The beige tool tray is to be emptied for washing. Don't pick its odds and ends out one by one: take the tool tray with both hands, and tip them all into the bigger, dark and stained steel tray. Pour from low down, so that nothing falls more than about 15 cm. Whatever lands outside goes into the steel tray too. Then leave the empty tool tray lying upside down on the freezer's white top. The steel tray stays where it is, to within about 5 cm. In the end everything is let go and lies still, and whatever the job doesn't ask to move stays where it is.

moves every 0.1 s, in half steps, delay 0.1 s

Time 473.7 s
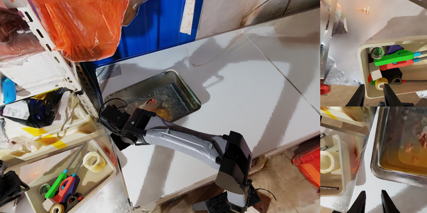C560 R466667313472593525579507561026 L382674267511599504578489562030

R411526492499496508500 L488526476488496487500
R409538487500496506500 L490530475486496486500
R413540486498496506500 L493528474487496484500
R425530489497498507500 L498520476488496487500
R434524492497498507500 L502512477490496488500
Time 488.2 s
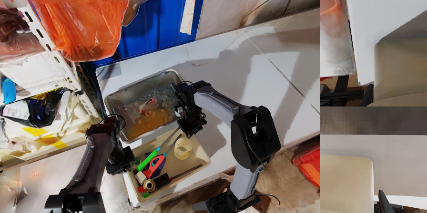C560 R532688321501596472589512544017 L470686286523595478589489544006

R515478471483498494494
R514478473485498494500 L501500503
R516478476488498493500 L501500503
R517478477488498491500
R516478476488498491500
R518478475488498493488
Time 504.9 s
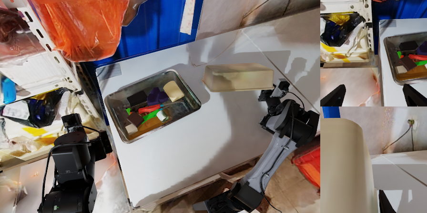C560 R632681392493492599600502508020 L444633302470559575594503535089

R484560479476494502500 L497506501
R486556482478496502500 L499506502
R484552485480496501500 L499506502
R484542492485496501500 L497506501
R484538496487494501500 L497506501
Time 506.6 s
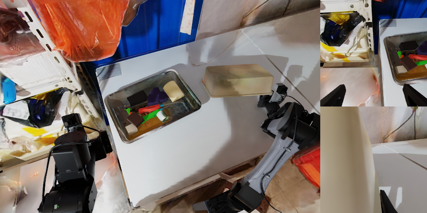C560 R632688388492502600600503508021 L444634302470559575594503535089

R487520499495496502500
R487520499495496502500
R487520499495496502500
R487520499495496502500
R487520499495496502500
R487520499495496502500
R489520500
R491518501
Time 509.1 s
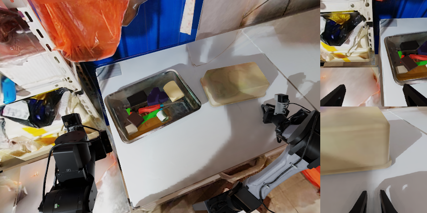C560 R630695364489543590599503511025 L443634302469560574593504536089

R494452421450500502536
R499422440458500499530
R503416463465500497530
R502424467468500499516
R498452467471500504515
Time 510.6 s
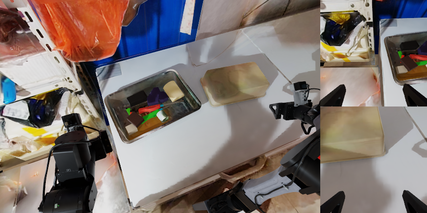C560 R631670352491568572599501511091 L443634302469560574593504536089

R503494497
R503494497
R504492500
R504492500
R502496501
hold
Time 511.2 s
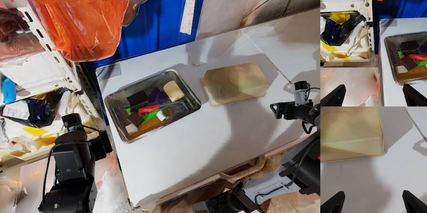C560 R631670351492569572599501511091 L443634302469560574593504536089

hold
hold
hold
hold
hold
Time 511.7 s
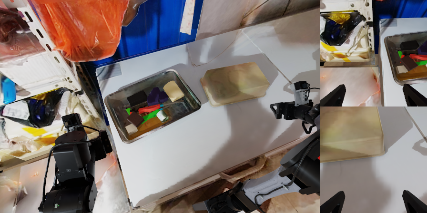C560 R631670351492569571599501510091 L443634302469560574593504536089

hold
hold
hold
hold
hold
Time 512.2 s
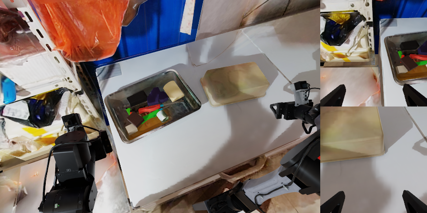C560 R631670351492569571599501510091 L443634302469560574593504536089

hold
hold
hold
hold
hold
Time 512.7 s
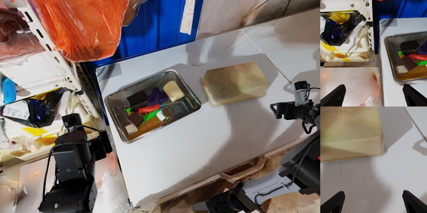C560 R631670351492569571599501510091 L443634302469560574593504536089

done
